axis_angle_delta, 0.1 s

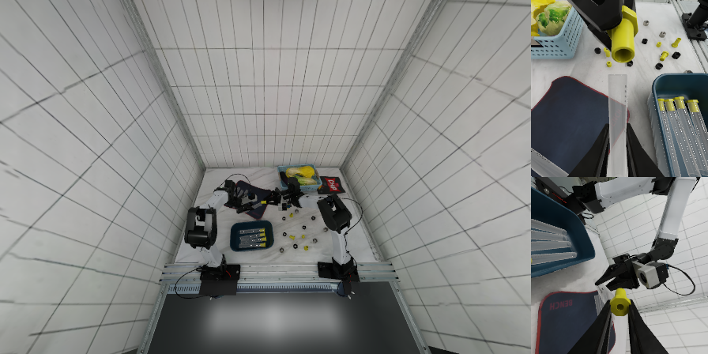R 328 67 169, -32 95 -3, 35 15 92, 21. L 318 150 113, 5 -76 -65, -100 -7 1, 18. Camera -126 69 923, 64 0 -76, -1 -100 0

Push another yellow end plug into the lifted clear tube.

right position: 0.3 0.0 -0.7; rotation: -0.49 0.21 -0.85 1.3; gripper: 0.5
left position: 0.0 0.0 0.0; rotation: -0.03 -0.42 -0.91 0.1; gripper: 0.3
